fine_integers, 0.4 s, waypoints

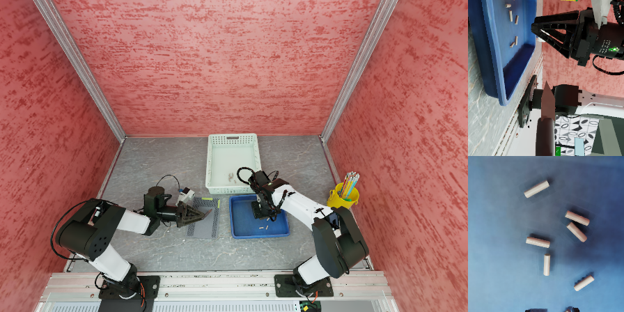R 247 -181 56, 13 1 -99, 20 -98 1, 24. L 218 65 103, -5 -99 -14, 1 -14 99, 10. Camera -133 -58 888, 64 -1 -77, -1 -100 0
24667,-18131,5635,31179,3198,2119,2424,21794,6500,10262,17094,-268,-557,953

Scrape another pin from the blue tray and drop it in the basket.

25102,-18067,4861,31376,2690,3355,2372,21784,6492,10255,17094,-275,-558,0
